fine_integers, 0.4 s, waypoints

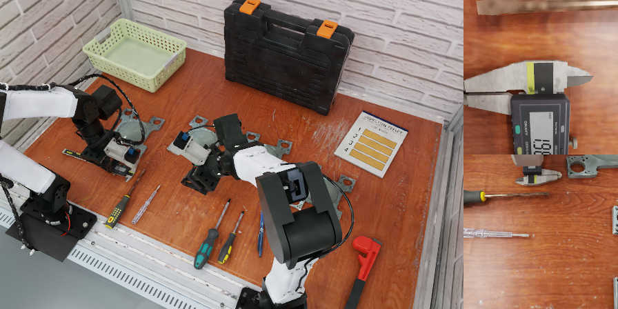R 204 21 92, -5 73 -68, 100 5 -3, 60. L 182 265 17, 1 -13 -99, -100 -5 0, 37. Camera -236 -295 882, 55 25 -80, 42 -91 0
20438,2060,9247,-16958,-17556,-7087,5958,18171,26498,1679,22051,-21030,1506,3653

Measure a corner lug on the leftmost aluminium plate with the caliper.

20438,2059,9247,-16977,-17556,-7106,5996,18338,26504,1973,22050,-21028,1542,5164
